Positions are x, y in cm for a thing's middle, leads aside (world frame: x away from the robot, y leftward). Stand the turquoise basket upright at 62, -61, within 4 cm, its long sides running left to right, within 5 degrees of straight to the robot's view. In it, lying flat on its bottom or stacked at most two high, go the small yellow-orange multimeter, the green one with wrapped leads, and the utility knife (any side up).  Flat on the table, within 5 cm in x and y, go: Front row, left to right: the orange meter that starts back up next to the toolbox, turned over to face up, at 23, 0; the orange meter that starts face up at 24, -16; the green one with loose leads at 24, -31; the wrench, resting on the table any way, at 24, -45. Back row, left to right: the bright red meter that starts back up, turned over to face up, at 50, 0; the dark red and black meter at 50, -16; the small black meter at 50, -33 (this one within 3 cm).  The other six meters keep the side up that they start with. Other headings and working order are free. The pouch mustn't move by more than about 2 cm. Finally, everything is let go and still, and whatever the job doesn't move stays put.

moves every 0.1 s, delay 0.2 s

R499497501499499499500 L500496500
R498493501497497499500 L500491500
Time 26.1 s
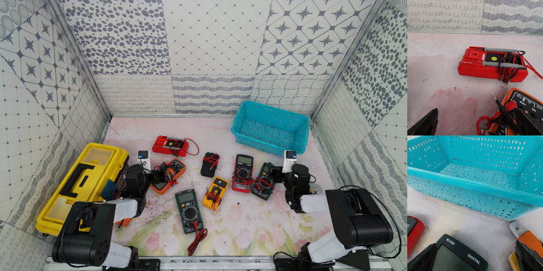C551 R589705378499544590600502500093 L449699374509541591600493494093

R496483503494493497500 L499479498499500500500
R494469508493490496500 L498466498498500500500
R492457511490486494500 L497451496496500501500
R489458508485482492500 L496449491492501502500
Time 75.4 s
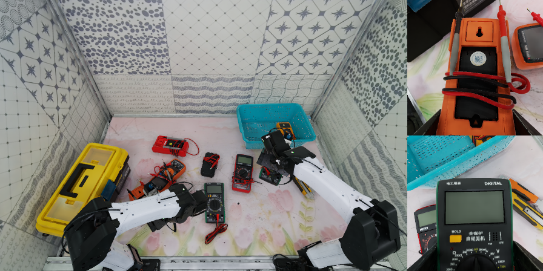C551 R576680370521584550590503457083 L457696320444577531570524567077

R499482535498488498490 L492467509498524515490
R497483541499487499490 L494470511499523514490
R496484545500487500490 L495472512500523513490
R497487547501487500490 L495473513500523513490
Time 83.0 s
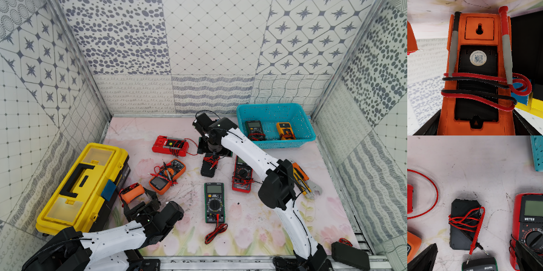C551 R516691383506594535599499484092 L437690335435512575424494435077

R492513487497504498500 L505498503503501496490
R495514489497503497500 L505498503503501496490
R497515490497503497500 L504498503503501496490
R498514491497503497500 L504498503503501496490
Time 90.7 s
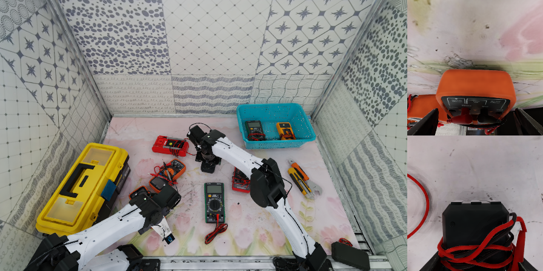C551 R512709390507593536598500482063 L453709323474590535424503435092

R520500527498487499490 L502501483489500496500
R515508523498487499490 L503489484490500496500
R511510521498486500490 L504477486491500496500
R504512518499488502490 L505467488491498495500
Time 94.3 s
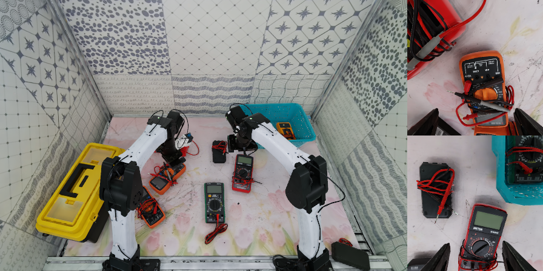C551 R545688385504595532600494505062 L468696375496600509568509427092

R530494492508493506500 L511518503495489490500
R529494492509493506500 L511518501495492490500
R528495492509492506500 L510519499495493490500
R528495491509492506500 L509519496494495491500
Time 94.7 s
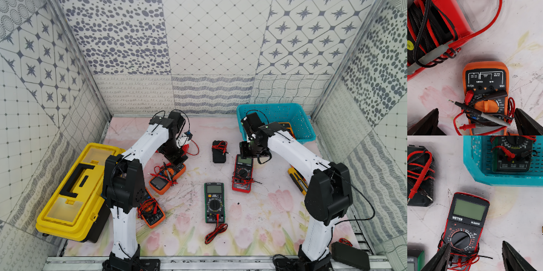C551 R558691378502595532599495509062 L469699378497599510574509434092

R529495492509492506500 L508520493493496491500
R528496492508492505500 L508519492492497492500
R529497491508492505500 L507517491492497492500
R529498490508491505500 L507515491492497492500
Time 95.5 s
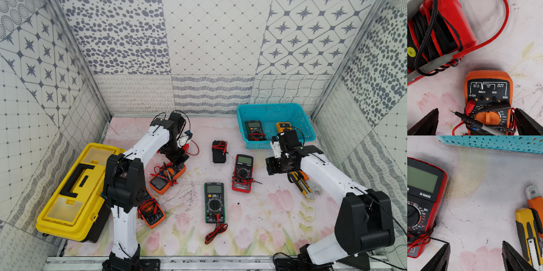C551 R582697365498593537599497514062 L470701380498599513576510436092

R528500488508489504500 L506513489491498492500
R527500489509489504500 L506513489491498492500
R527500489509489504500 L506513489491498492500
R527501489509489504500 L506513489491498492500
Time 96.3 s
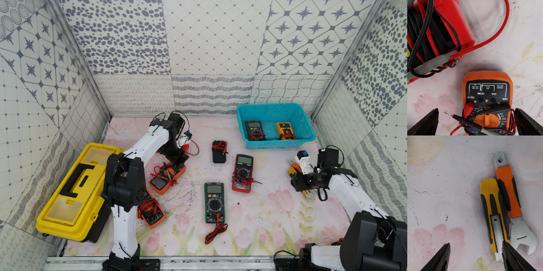C551 R606703353493591540598500519062 L470703379501600509577505437092

R505500504508491503500 L507500495497500496500
R507503503507493503500 L506500495497500496500
R506504503506494503500 L506500496498500497500
R501505505506494503500 L506500496498500497500
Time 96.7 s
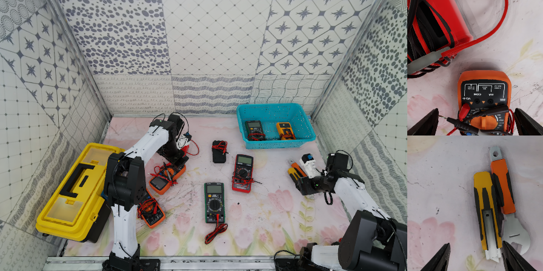C551 R609704352490590542597499524062 L470704378502600507578503437092

R498506507505494503500 L506500497498500497500
R497506508505495503500 L506500497498500497500
R497506509505496503500 L505500497498500497500
R497505508505497503500 L506499497499500497500
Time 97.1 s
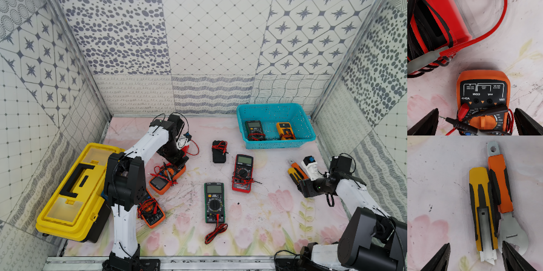C551 R611707352489590543596499527062 L470704378502600506578503437092

R496504509505497503500 L505499497499501497500
R496502508505497503500 L505499497499501497500
R496500507504497503500 L506499497499501497500
R496499506504497503500 L506499497499501497500
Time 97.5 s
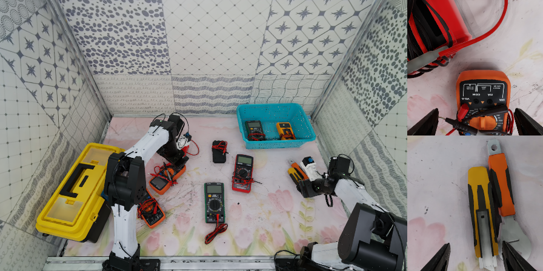C551 R611709353489590543596498527062 L470705378502600506578503437092

R496498505504497504500 L506498497499501497500
R496498505504497504500 L506499497499501497500
R495498505504497504500 L506499497499501497500
R495498505504497503500 L506499497499501497500
R495498505504497503500 L505499497499501497500
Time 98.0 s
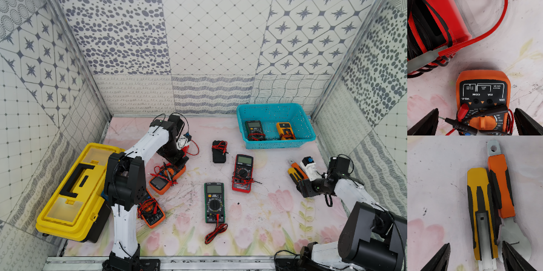C551 R611709353489589544596499527062 L470705378502600506578503437092

R495498504503497503500 L505499497499501497500
R496498504503498503500 L505498498
R496498504503498503500 L505498498
R496498504503498503500 L504498498
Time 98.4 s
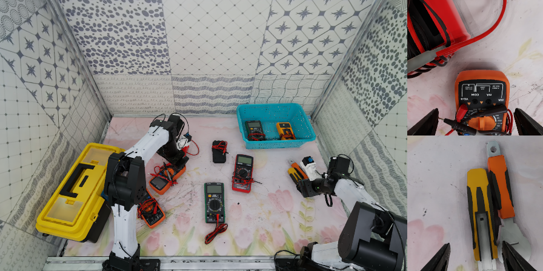C551 R611709353489589544596498527062 L470705377502600506578502437092

R496498504503498503500 L504498498
R496498504503498503500 L504498498
R497498503503498503500 L504498498
R497499502502498503500 L504498498
R497500501 L504498499
L503498499
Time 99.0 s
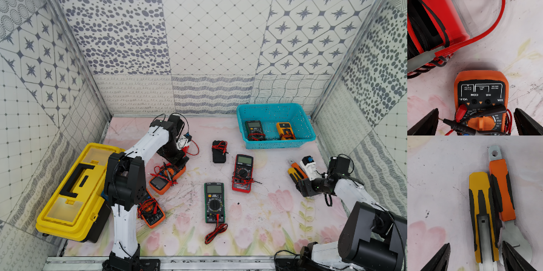C551 R610709354487588545596500528062 L471705377503600505578501437092

L501498499
L501498500
L500498500
L501498500
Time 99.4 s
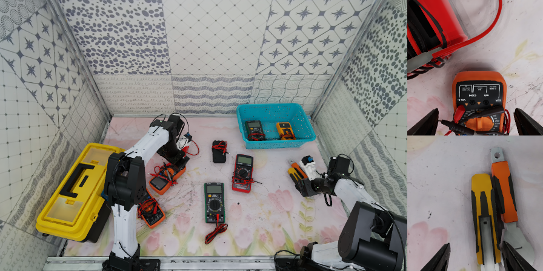C551 R610709354486588545596500529062 L471705377504600505578500437092

L500498500
L501498499
L500498499
L501498499
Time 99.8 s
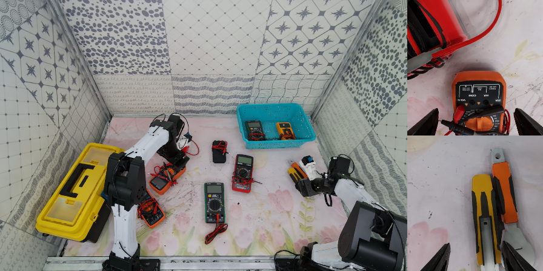C551 R610709354485588546596501530062 L471705377504600505578500437092

hold
L500498500
R502500500500499500500 L501499500
R503501499500498500500 L503499501
R505503500500495500500 L505503502
R505504501501493500500 L506508504
R502509505501493500500 L507517505
R500510509502494499500 L508524505
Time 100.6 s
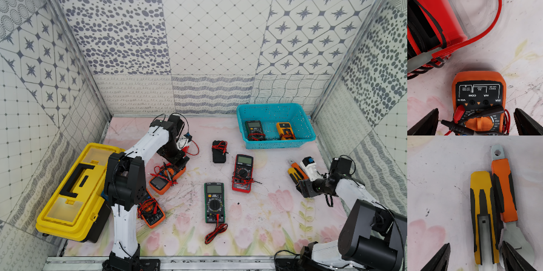C551 R611710353484588545595501531062 L471705377504600505578500437092

R499507510502495499500 L507521504
R498506510502497499500 L507520504
R498505509 L506517505
R497506509 L506517505
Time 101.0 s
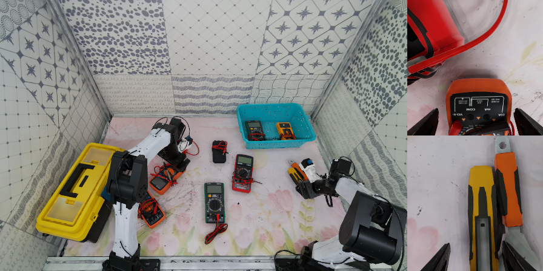C551 R612714355482588544593502535062 L472711378504600504578499437092

R495505507 L506515504
R495506506 L506513504
R494508505 L506511503
R495508504 L505509502
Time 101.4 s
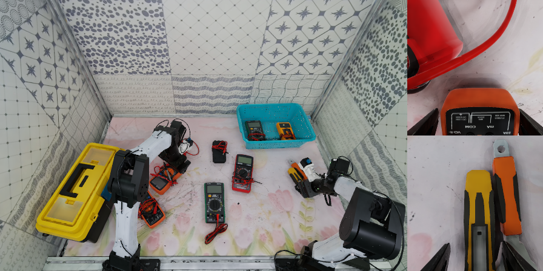C551 R612716357482587545593500537062 L472715378504600505578500437092

R494510502 L505507502500500500460
R494512500497501501500 L505506501500500500460
R494512498496501501500 L504505502500500500460
R494512497496501501500 L503505502500500501460
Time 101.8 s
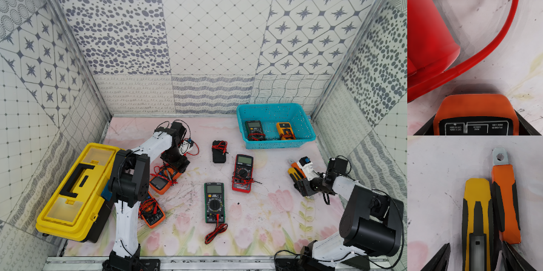C551 R612716360482586548593498538062 L473716378505600505578499437077

R493513495495501502500 L503505502501500501460
R493513493494501502460 L503505502
R493513492494502502460 L503505502
R493512491493502502460 L503505502
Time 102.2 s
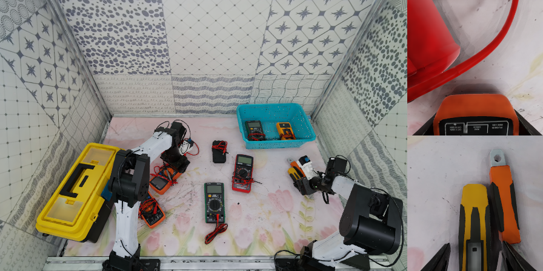C551 R612716361483585550592497538043 L473716378505600505578499437077

R494510491494502502468 L503505502
R494510491494501501468 L503505502
R494510491494501501468 L502505502
R494510491494501501490 L503504502
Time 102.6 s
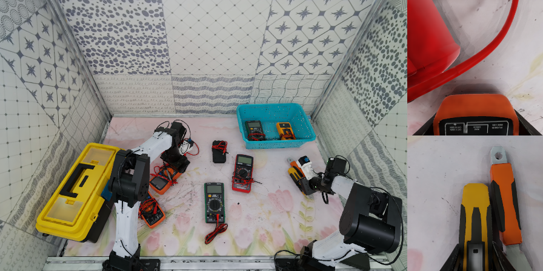C551 R612717361483585549593497538034 L473716378505600505578499437077

R494510491494501501490 L503504502
R494510491494501501490 L503504502
R494510491494501501490 L503504502
R494510491494501501490 L503504502
R494510491494501501490 L503504502
R494510491494501501490 L503504502
R494510491494501502490 L503504502
R494510491494501501490 L503504502
R494510491494501501490 L503504502
R494510491494501501490 L503504502
R494510491494501501490 L503504502
R494510491494501501490 L503504502
R493505491494501501490 L504498503
R493500491495501501490 L504491504502500499490
R492488492495501501490 L505477504503499499490
R491475494496501501490 L505464504503498499490
R490457500497502501490 L507446501503495499490
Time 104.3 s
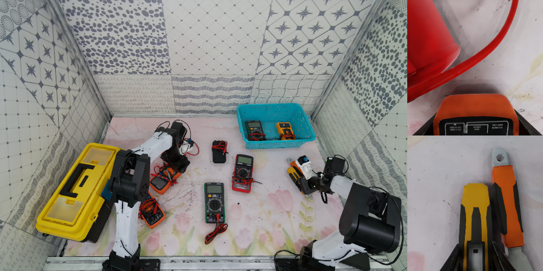C551 R611717361483585549593498537034 L473716378504600505578500437077

R492442509 L506431497503492499490
R496427523503504499490 L503427486502487499490
R498420529505505499490 L502426476501483499490
R497428527503505499490 L501432471501481499490
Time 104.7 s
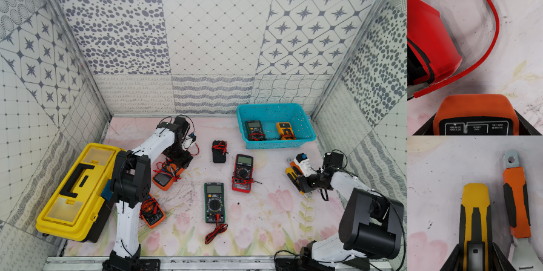C551 R607707361481588543593502537034 L478707380505600508581500442077

R497437522502505499490 L501438472502480499490
R497448517501505500490 L500446476503481499490
R497457522500506500490 L500457476503479499490
R497462528500507500490 L501465474503477499490
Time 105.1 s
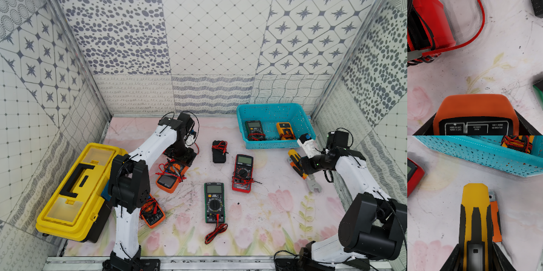C551 R605688370483587546594500535034 L481697373504600506590499456077

R497466529501506500490 L500470475503479499490
R496470534503507499490 L500478476503480499490
R496474538503508499490 L500484480504480499490
R496477540504508499490 L499487482505481499490
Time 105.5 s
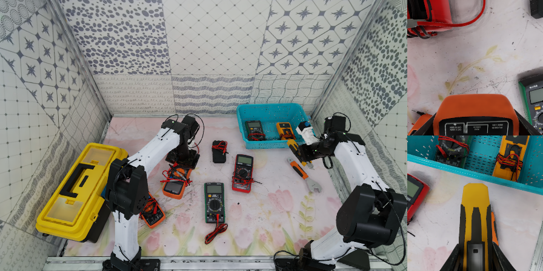C551 R603681378484588544595502531034 L484695366502600506596499473077

R496479544505508499490 L500492486505483498490
R497480545505509499490 L501496490506485497490
R497479548506509499490 L501499492506486497490
R496480550506509499490 L500502495506489497490
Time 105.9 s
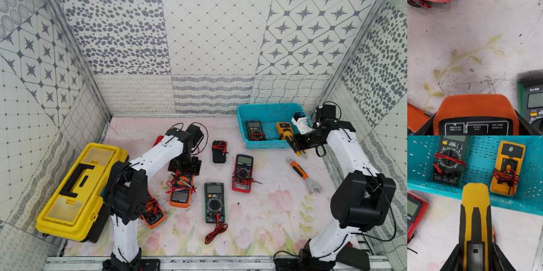C551 R601681390487589543597502526034 L485702360500600504599501488077

R496480549506509499490 L501502498507491497490
R496479548506508499490 L501502501507493497490
R496481547507508499490 L501499503507494497490
R496483546508509499490 L501498505507496497490
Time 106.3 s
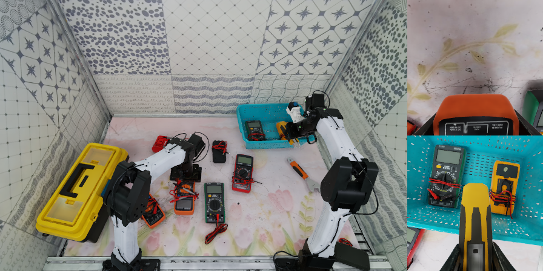C551 R598681406490589545598501520034 L485711357498600504600502498077

R496484544508509499490 L501497505506497497490
R496490544509509499490 L500498504504498498490
R496494544509508499490 L499499502503499498490
R498494536509507499490 L498498501
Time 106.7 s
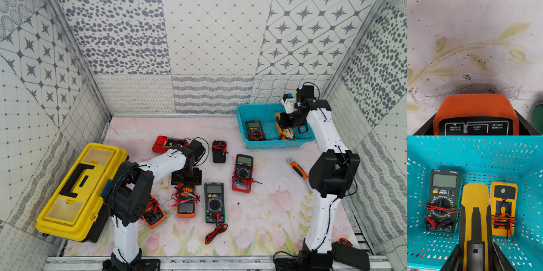C551 R595682418493588547599500515034 L486716357499600507600501501077

R499502531508507499490 L497502499500499500490
R500509525506506499490 L496505498
R502502522507505499490 L496505497
R503507521507504499490 L496505497499499500517
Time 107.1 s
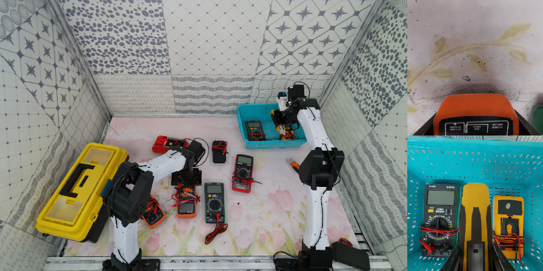C551 R593690427495588547600500510034 L486716357500600508600500501077

R503509518507503499490 L496505497499499500517
R503507516508502499490 L496505498499499501515
R503514514507502499490 L497500499
R503516515507502499490 L498496501
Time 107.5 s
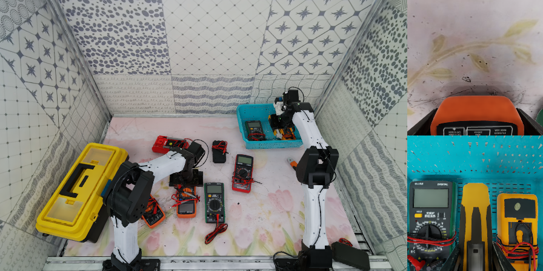C551 R593701428496590544600501508034 L485719356499600507600501501092

R503503518510502499490 L497495500
R503504517510502499490 L497495500
R502510516509502499490 L497495499
R502511514507501499490 L497490499
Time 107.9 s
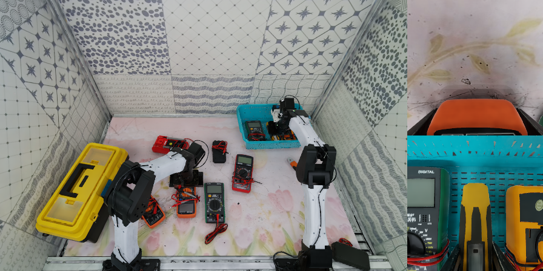C551 R593712428496590543600501508034 L486719356500600508600500502092

R502509511506501499490 L497485498
R502511506503501499490 L496473499500501500500
R502513503 L495462501501501500500
R502512499498501499519 L491450508506503499500
